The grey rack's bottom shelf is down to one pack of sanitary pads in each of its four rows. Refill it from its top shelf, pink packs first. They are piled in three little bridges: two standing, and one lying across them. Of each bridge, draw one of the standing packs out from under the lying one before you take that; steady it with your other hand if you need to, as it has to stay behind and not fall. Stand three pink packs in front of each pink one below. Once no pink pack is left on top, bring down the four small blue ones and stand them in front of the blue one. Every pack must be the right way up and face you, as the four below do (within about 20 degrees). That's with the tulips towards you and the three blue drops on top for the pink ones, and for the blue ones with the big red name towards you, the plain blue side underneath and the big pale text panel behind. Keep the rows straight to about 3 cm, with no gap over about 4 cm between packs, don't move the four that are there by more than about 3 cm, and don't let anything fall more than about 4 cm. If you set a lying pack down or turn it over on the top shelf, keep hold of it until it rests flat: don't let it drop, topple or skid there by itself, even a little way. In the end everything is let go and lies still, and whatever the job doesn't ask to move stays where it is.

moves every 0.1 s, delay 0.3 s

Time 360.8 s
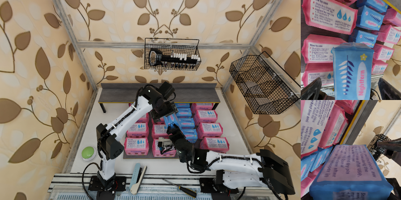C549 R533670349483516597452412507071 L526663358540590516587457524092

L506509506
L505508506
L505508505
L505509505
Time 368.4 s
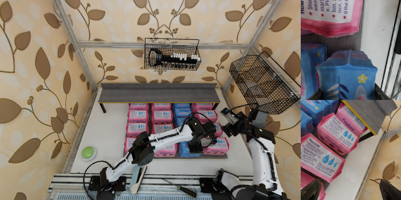C549 R612671357498570571577456546092 L564698325523597499504498400057

R491505510504509510500 L502515506
R494505509503508509500 L502515505
R494507507503507508500 L501514506
R492509507502506507500 L502513506
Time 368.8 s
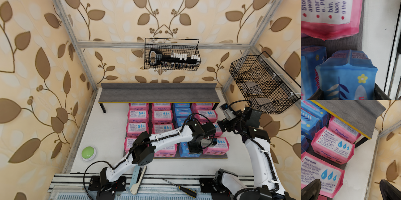C549 R609670363502564577587461530093 L564700326523597500502500400057

R492510506501505507500 L501513506
R493508506501505506500 L501513507
R494509506501505506500 L500514507
R494511504500503505500 L500513507
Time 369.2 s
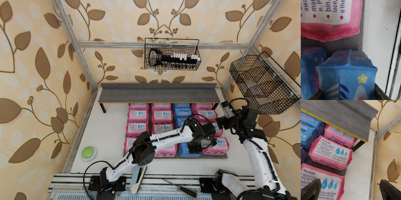C549 R608669365505561579590464523093 L565701326523597500501500400057

R495513502499501504500 L500512507
R496515500498500503500 L500510506
R495515499497499502500 L500510506
R495515499497498502500 L500510506
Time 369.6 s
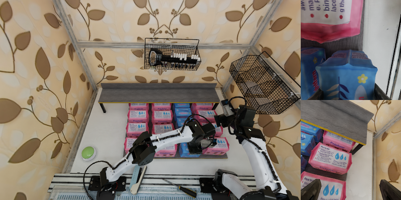C549 R607667367507558581593467516093 L565702326523597500501500400057

R495514499497497502500 L500509505
R496512499497498502500 L500506503
R496507499498498501500 L500502501
R497503499
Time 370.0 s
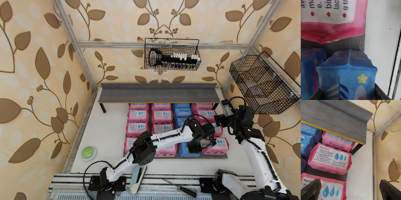C549 R607668367507558581593467515093 L565703327523597500501500400057

R497501499 L501499498
R497501500
hold
hold
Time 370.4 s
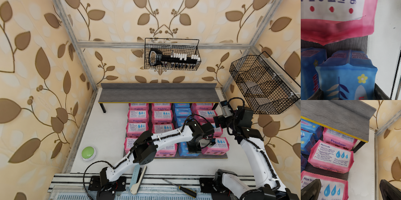C549 R607671367506560580593468516093 L565705328522598500501500400057

hold
hold
hold
L500503500500500500521
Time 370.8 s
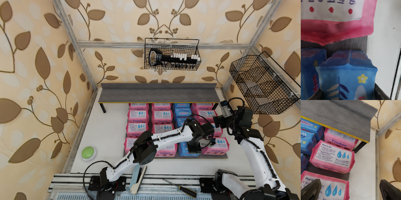C549 R607671367505560580593469517093 L565705328522597500500500400057

L500506500500500500521
L500505500500500500519
L500502500
L501491500
L501483500
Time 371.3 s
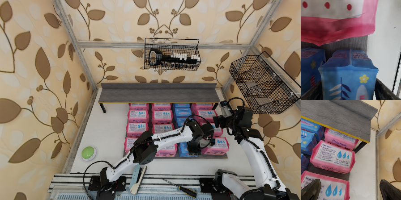C549 R606671367505560580593469517093 L564706328522598499500499400076

L500471498502499500500
L499463497
L491463498501499501516
L482467500499498502516
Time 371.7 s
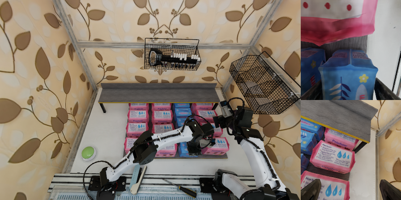C549 R606671367505560580593469517093 L565704328523597500500500400077

L476476502497498500508
L476476503496499497500
L482474505498499495500
L495470506501499492500
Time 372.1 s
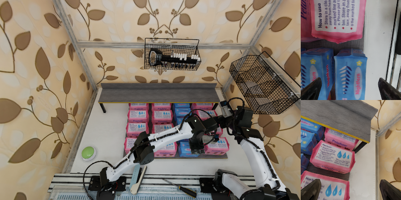C549 R606671367505560580593469517093 L564694327524597500500500400092

L502476503502500492500
L501484499501501495500
L500486499501501497500
L501484499501501496500
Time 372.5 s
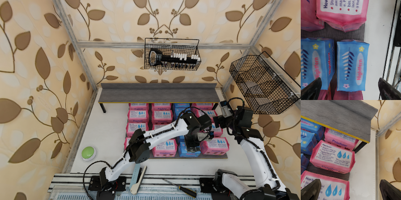C549 R606671367505560580593469517093 L559691329526597498503497400092

L501484499502501496500
L501485500502500497500
L501490500
L500497501
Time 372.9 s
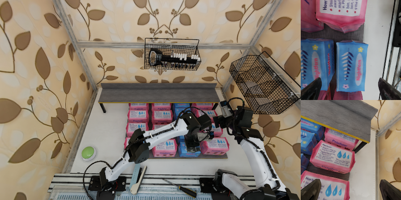C549 R606671367505560580593469517093 L560690329526596497502496400092

L499502501
L499503501
L499503501
L499503501
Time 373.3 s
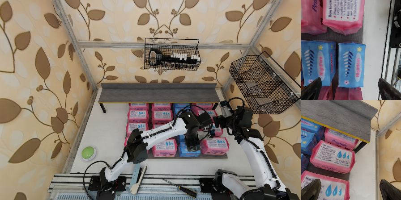C549 R606671367505560580593469517093 L560687329530596499502498400092

L499503501
L500503500
L499502500
L499502501
L499502501
L500502500
L500502499
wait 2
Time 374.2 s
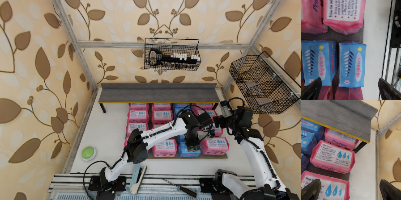C549 R606671367505560580593469517093 L560687329529596499502498400092

hold
hold
hold
hold
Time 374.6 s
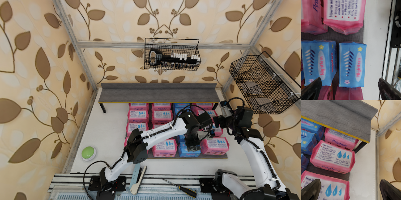C549 R606671367505560580593469517093 L560687329529596499502498400092

hold
hold
hold
hold
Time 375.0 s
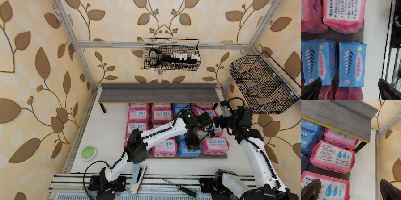C549 R606671367505560580593469517093 L560687329529596499502498400092

done
